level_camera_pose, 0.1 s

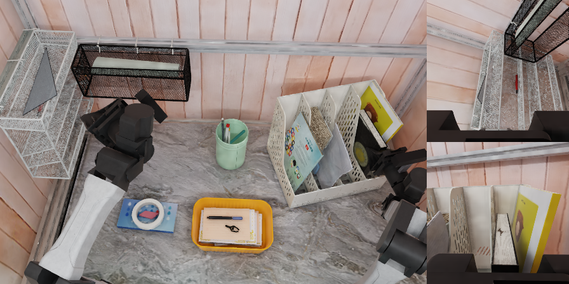R 490 971 643, -24 -3 97, 97 3 24, 22. L -294 703 544, -61 19 77, 36 93 6, 29. Camera 1134, 0 82 57, 100 0 0
R623743411476497597597503524022 L426676386439519577536593506029

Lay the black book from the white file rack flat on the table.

R623734411475494597597501525000
